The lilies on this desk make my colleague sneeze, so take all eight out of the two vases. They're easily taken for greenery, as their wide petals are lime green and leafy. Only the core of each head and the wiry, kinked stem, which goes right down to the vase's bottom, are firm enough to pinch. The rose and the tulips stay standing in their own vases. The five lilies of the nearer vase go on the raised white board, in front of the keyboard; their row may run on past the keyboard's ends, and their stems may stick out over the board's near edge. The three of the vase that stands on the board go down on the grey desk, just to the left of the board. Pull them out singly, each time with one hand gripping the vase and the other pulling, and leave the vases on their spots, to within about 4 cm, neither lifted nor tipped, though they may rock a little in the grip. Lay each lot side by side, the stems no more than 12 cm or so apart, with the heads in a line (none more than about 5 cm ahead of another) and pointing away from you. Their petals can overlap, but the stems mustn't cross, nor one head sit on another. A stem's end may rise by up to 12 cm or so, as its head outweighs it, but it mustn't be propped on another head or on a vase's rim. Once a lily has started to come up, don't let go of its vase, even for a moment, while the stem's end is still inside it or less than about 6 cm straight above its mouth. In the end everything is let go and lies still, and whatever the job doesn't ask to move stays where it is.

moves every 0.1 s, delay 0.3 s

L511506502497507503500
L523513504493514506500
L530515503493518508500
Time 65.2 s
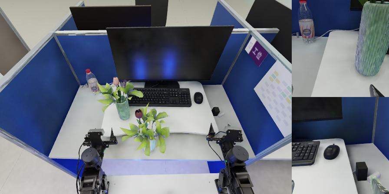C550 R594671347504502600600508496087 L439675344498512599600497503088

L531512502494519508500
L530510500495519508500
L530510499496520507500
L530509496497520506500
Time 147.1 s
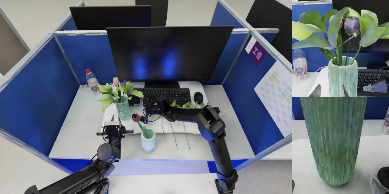C550 R475685378403522507508501600087 L459650350494483598600502506025

R483506502 L504508527500505499500
R482507501 L503495524502504497500
R478507502 L503491529502502497500
R484506501498502499494 L502495519501501498494
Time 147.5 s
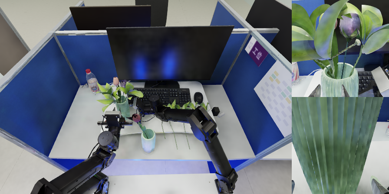C550 R465687379403522506507500600087 L460652363502487599600503499025

R493504499498501499494 L501497506501501499494
R499501501498501499488 L500498500501501499488
R501501502499501499488 L500498500501501499489
R501502501499501499488 L500499500501501499491
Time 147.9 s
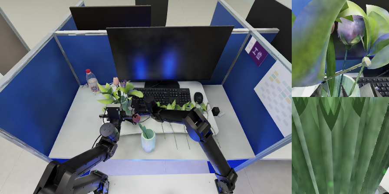C550 R460689379403522506507501600082 L460650370503486599600502498020

R500502500499501499488 L500499500501500499494
R500502500499501499494 L500500500500500499495
R500502500499501499494
R500502500499501499494
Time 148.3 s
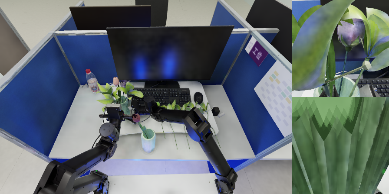C550 R460689379403522507507500600072 L460650370503485599600501497004

R500502500499501500504
R500504500 L499487500500500500504
R500505500 L498474500
R500505500 L497465499
R500504500 L497466498
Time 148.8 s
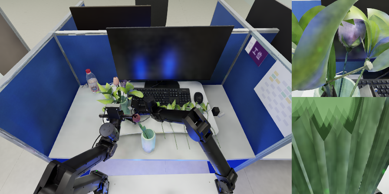C550 R460689379403522507508501600072 L460648370503485599600501497003

R500504500 L497477499
R500504500 L497478497
R500504500 L497472495
R500504500 L497468494
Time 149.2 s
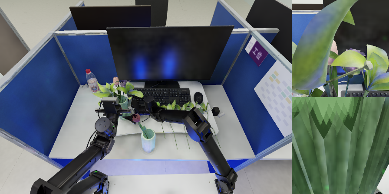C550 R460689379403522507508501600072 L459635370502483598600500497003

R500504500 L497470493
R501504500 L497471491
R501503500 L496471490
R501503500 L496471490
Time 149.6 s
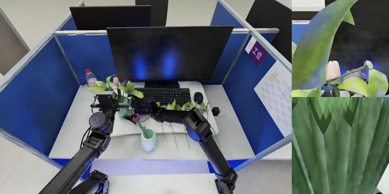C550 R459689379403521508508501600072 L458623368503483599600500497003

R501503500 L496471490
R501503500 L496471490
R501503500 L497484494
R501503500 L498489497
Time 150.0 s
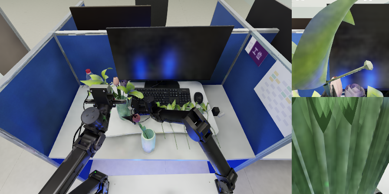C550 R459689379403521508508501600072 L456611364503483599600500497003

R501503499 L498488498
R501503500 L497484497
R500503500 L498488497
R501502500 L499491498
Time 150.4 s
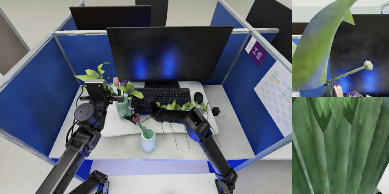C550 R459689379403521508508501600072 L455601361503484599600500497003

R501503500 L499493499
R500502500 L499493499
R500502500 L499494499
R500502499 L499493499
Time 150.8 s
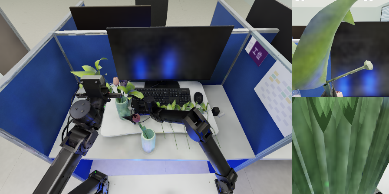C550 R459689379402521508508501600072 L455597360503484599600500497003

R501502499 L499494499
R500502500 L499497500
R500502500
R500502499
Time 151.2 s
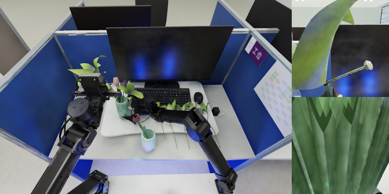C550 R459689379403521508508501600072 L455594359503484599600499497003

R501502500
R500502500
R500502500
R501502500
R500502499
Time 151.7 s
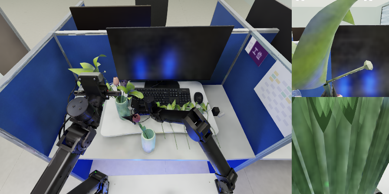C550 R459689379403521508508501600072 L455594359503484599600500497003

R500502500 L493513502495500501500
R500502500 L486527504489500501500
R500502499 L484536505486501501500
R500502499 L492528504490502500500
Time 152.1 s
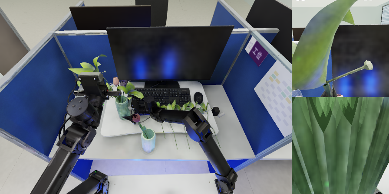C550 R459689379403521508508501600072 L454594360502485599600501498003

R500502499 L492527504490502500500
R501502500 L487530505489501500500
R500502500 L484537506486501500500
R500502499 L492527504490502500500
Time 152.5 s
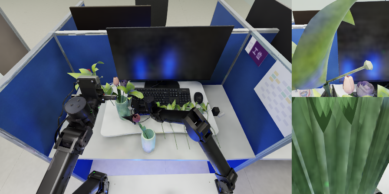C550 R459689379403521508508501600072 L448604361502499600600503498003

R501502500 L492527503490502500500
R500502500 L488530504488501500500
R500502499 L484538506486501501500
R500502499 L491527504490502501500
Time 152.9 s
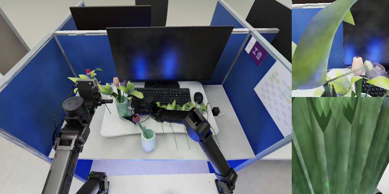C550 R459689379403521508508501600072 L443615362502513599600503498003

R501502500 L491525503490502501500
R500502500 L488529504489501501500
R500502500 L484535504487501501500
R500502499 L491523502491501500500
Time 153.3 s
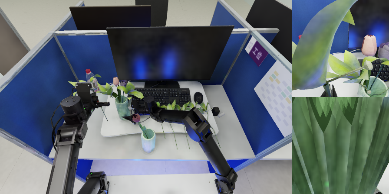C550 R459689379403521508508501600072 L438626364502528596600503497003

R500502499 L492525502490501501500
R500502500 L488529504488501501500
R500502500 L485533504486501501500
R500502499 L487533504486501501500
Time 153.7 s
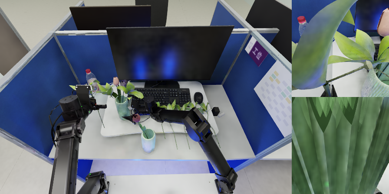C550 R459689379403521508508501600072 L432636365502541591600503497003

R500502499 L488534504485501502500
R500502500 L489530503487501501500
R501502500 L489530503486501501500
R501502499 L488532504484501502500
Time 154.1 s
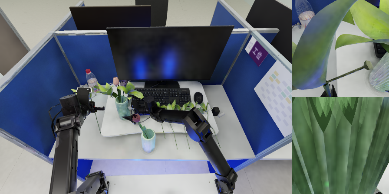C550 R459689379403521508508501600072 L426651367501559581600504496003

R500502499 L491527502487501502500
R500502500 L490529501485500502500
R500502500 L490531503483500502500
R500502499 L492525501487500501500
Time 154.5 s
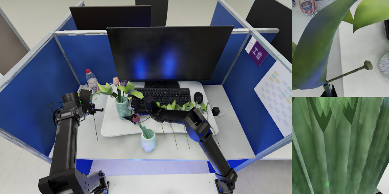C550 R459689379403521508508501600072 L423661369501572569600504494003

R501502500 L494525500486500501500
R500502500 L494528503483500502500
R500502500 L494536502478500502500
R500502499 L496536499477500502500
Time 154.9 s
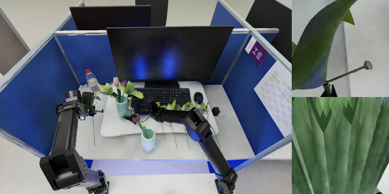C550 R459689379403521508508501600072 L419672370500584555600505493003

R500502499 L496533499478500502500
R501502500 L497533499478499502500
R500502499 L497533498478499502500
R500502499 L497533498477499502500
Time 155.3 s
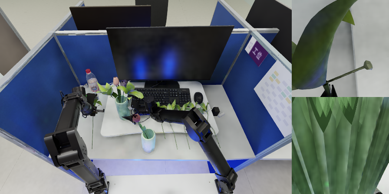C550 R459689379403521508508501600072 L417684372497595532599506491003

R500502500 L497531496480499502500
R500502500 L498528494484499502500
R501502500 L498523494488499501500
R501502500 L499515496492499501500
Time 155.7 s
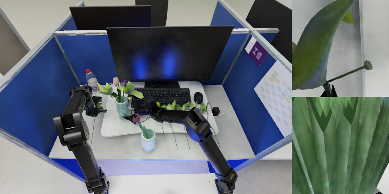C550 R459689379403521508508501600072 L415697374495600506599505489003

R500502499 L500512495495499500500
R500502500 L500510495497499500500
R500502500 L500511495
R500502499 L500510495
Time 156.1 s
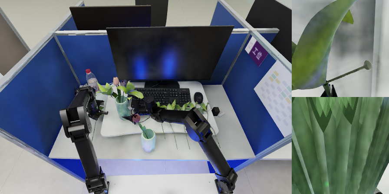C550 R459689379403521508508501600072 L415705374494600494599505488003

R501502500 L500509495
R501502500 L501509496
R500502499 L501509495
R500502500 L500508495
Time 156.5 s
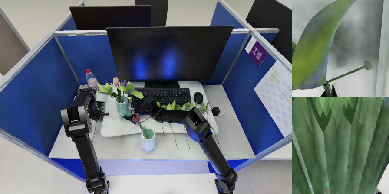C550 R459689379403521508508501600072 L415709374494600493599505488003

R500502500 L500505495498499500521
R500502499 L501502495498499500521
R501502499 L501501495498499500514
R500502500 L501501494
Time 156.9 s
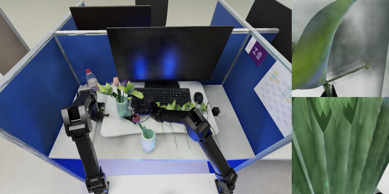C550 R459689379403521508508501600072 L415711374494600493599505488007

R500502500 L500501494
R501502500 L500501494
R500502499 L500500496
R500502500 L501500497
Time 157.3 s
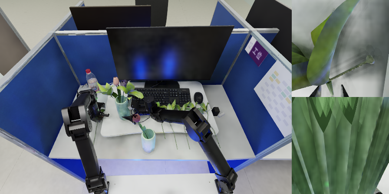C550 R459689379403521508508501600072 L415712374494600493599505488024

R500502500 L500500498
R500502499
R500502499
R500502500
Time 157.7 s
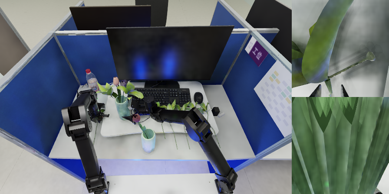C550 R459689379403521508508501600072 L415712373494599492599505489024

R501502500
R500502499
R500502499
R500502500 L502479499505501499500
R500502500 L503457498511503498500
R500502499 L510452496517505497500
R500502499 L515460492520506496500
R500502500 L520473490520506495500
R501502500 L521476493522506496500
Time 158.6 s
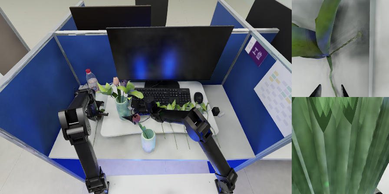C550 R459689379403521508508501600072 L416702372494600500599506488024

R500502499 L522478494523506496500
R500502499 L523478494523507496500
R501502500 L523477495523507496500
R500502500 L523477495523507496500
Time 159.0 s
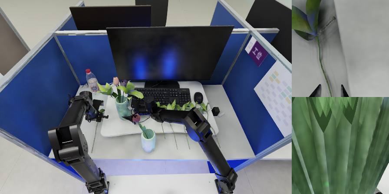C550 R459689379403521508508501600072 L423692366499597524599505483024

R500502500 L522476496523506496500
R501502500 L522475497523506496500
R500502499 L523475499523506496500
R500502500 L523474499523507495500
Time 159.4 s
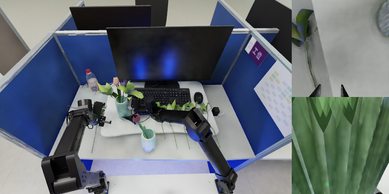C550 R459689379403521508508501600072 L431684361505587549597506478024

R500502500 L523474501523506495500
R500502499 L523473502523506495500
R501502500 L523473503523506496500
R501502500 L522472503523506496500
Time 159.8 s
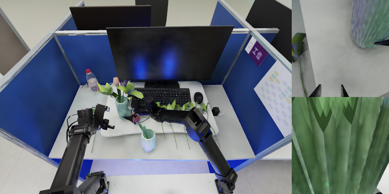C550 R459689379403521508508501600072 L439677358513571569596509473024

R500502499 L522471504523506495500
R500502500 L522470505523506495500
R500502500 L522469506524506495500
R501502500 L522469506524506496500
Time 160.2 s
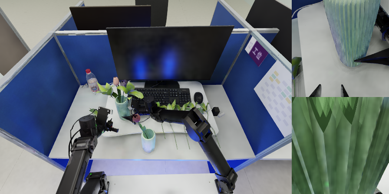C550 R459689379403521508508501600072 L448669357522547585594513469024

R501502500 L521468506524505496500
R500502500 L520467505524505496500
R500502499 L519466504525505495500
R500502499 L520466504525505495500
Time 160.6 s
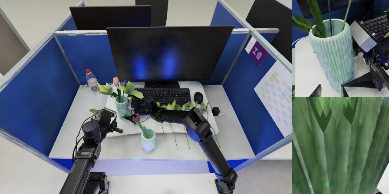C550 R459689379403521508508501600072 L456662358530526592592516465024

R500502500 L512474502517503497500
R500502500 L504481501510500498500
R501502500 L500489500505500499500
R501502499 L500493500503500499500
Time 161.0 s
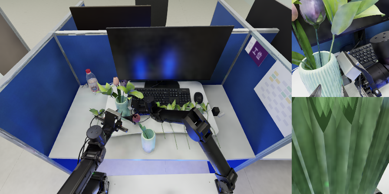C550 R459689379403521508508501600072 L464655359537502593591521464024

R500502499 L500493500503500500500
R500502500 L500493500503500500500
R500502500 L501494500
R500502499 L501496500
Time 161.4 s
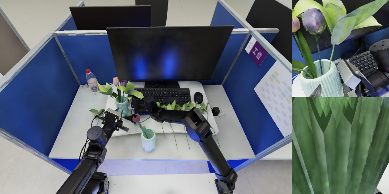C550 R459689379403521508508501600072 L464652359537497593591522465024

R500502499 L500498500
R500502500
R500502500
R501502500
